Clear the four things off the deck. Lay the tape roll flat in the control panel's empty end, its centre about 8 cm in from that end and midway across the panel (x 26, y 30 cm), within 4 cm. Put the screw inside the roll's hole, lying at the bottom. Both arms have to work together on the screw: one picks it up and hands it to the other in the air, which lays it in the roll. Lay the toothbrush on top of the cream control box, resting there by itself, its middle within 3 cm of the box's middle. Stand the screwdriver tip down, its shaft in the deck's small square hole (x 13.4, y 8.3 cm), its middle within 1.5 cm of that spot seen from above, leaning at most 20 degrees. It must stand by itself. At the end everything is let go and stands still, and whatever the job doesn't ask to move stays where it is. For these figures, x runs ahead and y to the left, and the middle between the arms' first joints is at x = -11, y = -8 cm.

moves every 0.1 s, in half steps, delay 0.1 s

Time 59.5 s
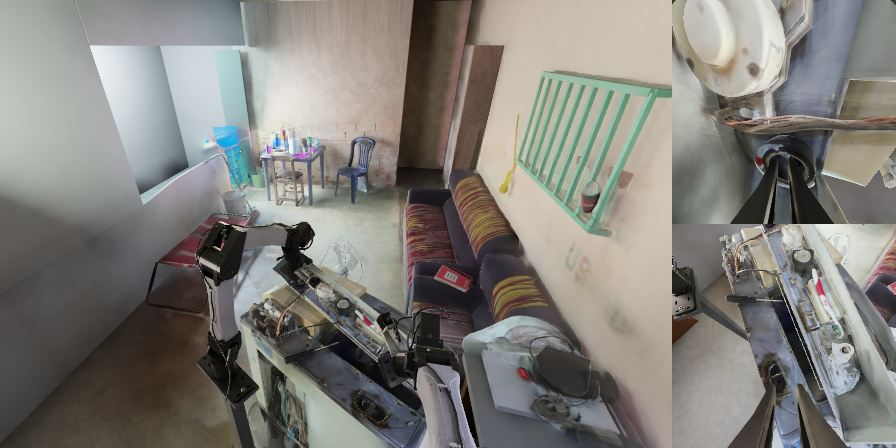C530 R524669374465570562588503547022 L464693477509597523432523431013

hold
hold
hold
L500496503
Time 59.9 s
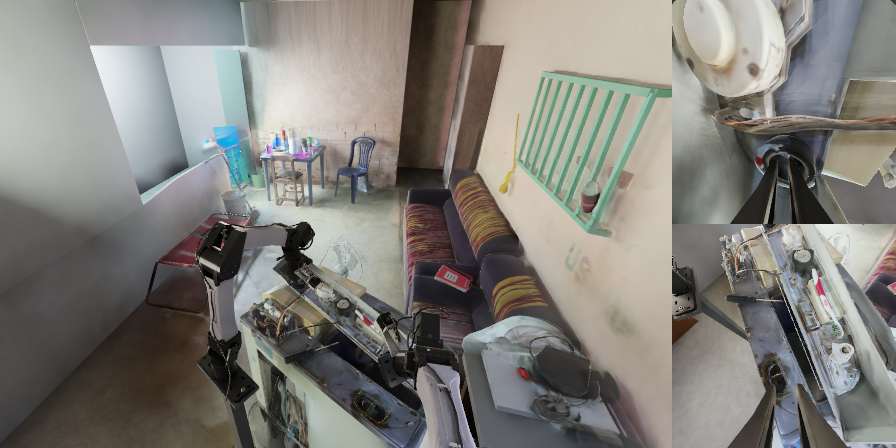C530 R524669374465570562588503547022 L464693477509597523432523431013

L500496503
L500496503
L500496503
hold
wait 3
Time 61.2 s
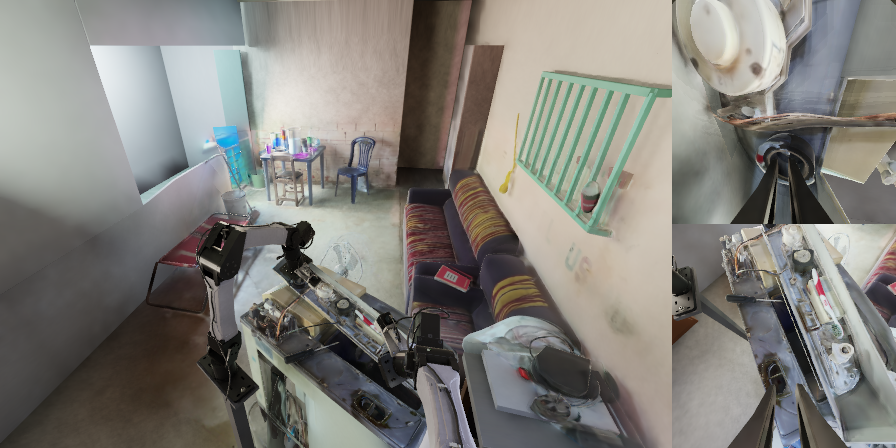C530 R524669374465570562588503547022 L464692476508597522432522430013

L498430460483472483500
L502440454474452467504
L504448450467438457500
L499458454463426448507
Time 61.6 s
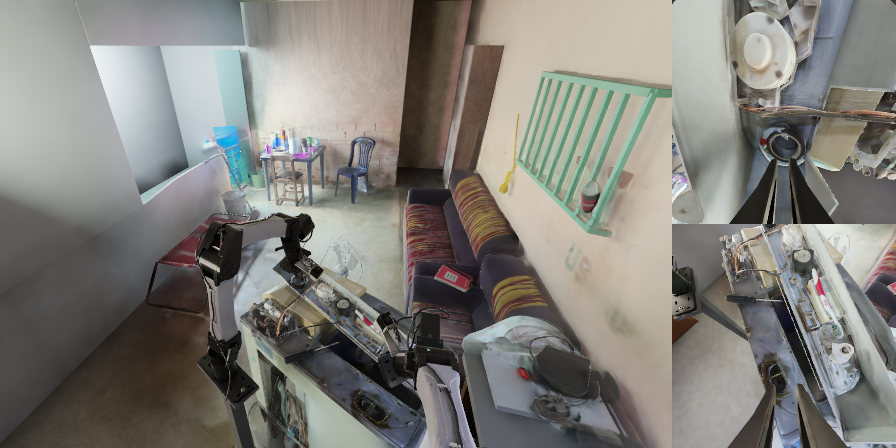C530 R524669374465570562588503547022 L464685473511598515444519419014

L500462458461420446505
L498468460461422446507
L497478455461426449505
L494488455464438457505
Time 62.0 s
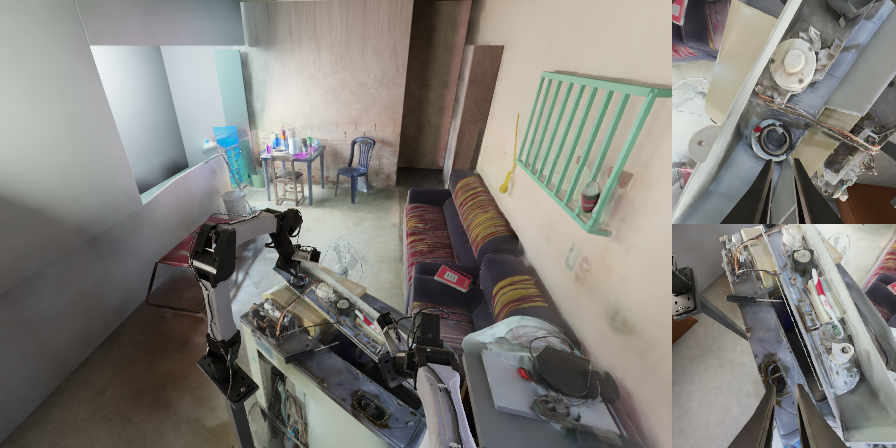C530 R524669374465570562588503547022 L462681470528596507484512402023

L496490461470448462500
L499488471482464471500
L499488478491476477500
L504486485497488482500
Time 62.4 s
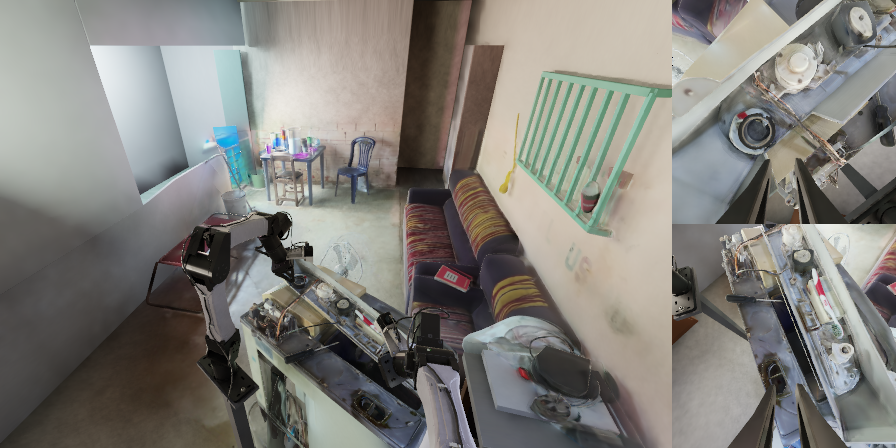C530 R524669374465570562588503547022 L460682465538592502511497401026

L506486488501494484500
L509486491502498486500
L507486493503500488500
L507486493505500489500
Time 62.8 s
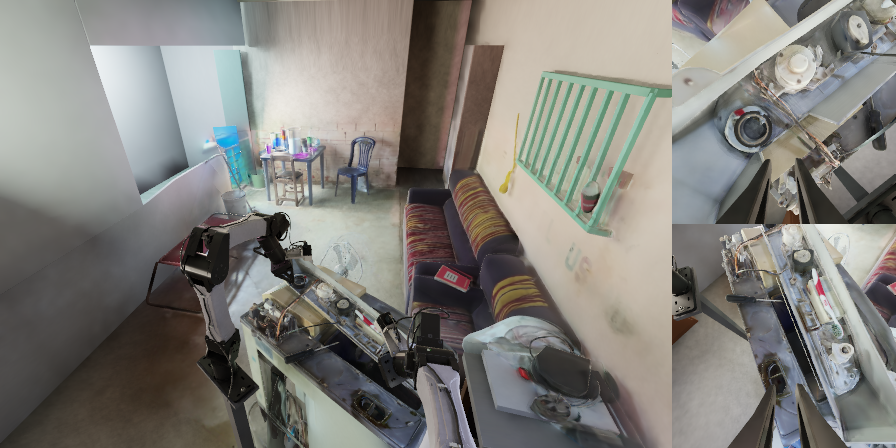C530 R524669374465570562588503547022 L460682465540591501514494401026

L507486493505500489500
L506488495505500489500
L506490501504500492500
L504496505
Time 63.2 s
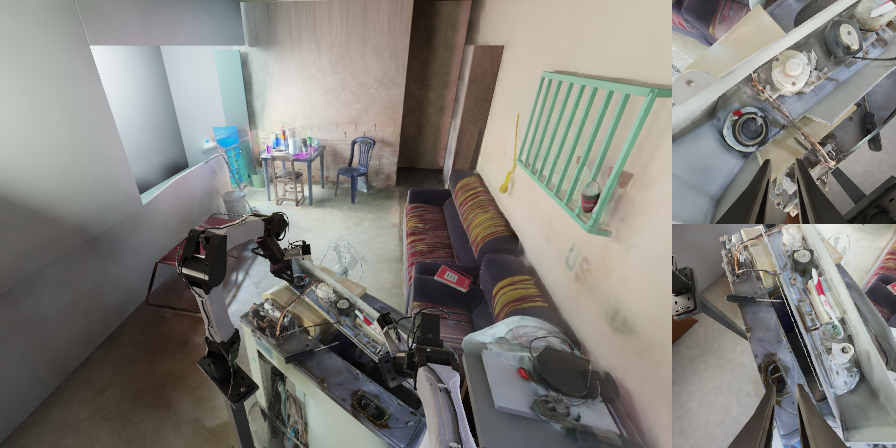C530 R524669374465570562588503547022 L460680463544590502515495401026

L502500503
hold
hold
hold
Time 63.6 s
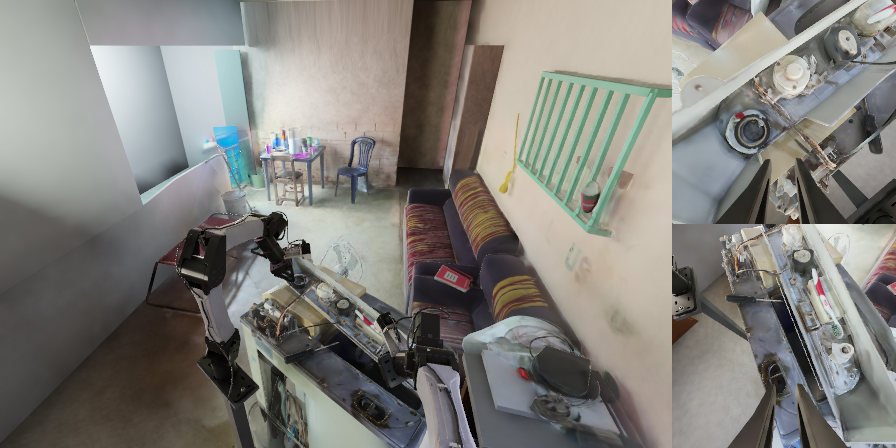C530 R524669374465570562588503547022 L461680464545589502514495401026

hold
L500504483499494498500
L503508466498488497500
L503512429495480494505
L508512405495478489505
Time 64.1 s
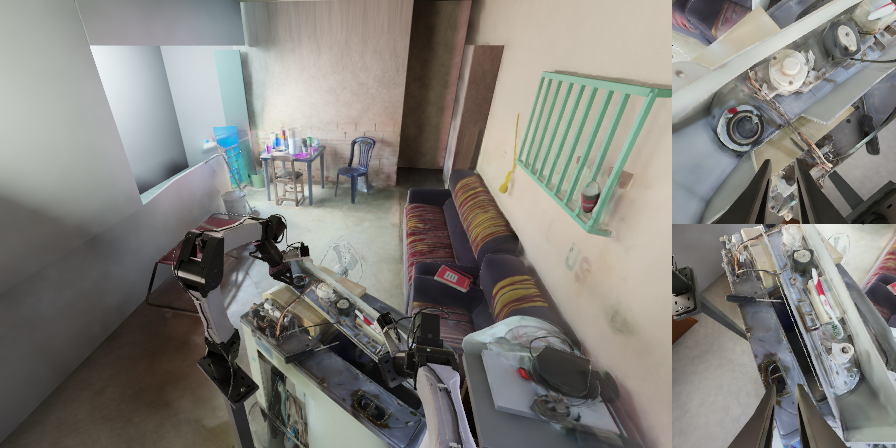C530 R524669374465570562588503547022 L460682459546589503520493402028

L510522384492474489505
L512528380491472487500
L515544383491470487500
L515554391492466489500
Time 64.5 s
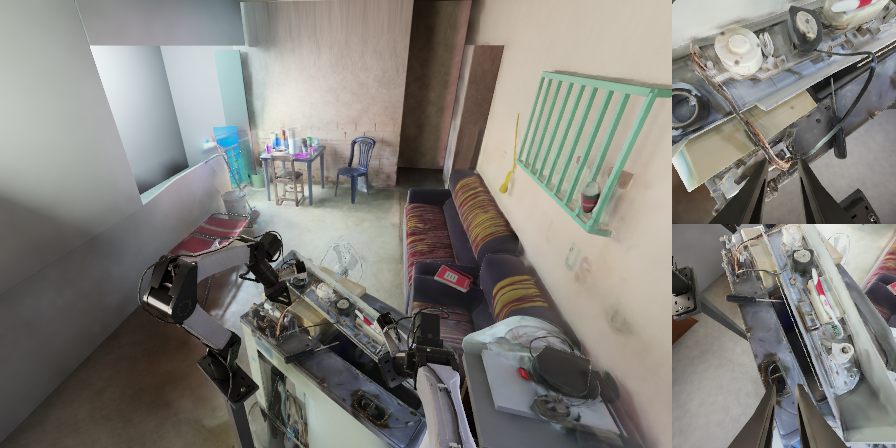C530 R524669374465570562588503547022 L460686439550586504527489404032

L515560405493468490505
L512562420495466494505
L510554441498470497500
L509548454500474497500
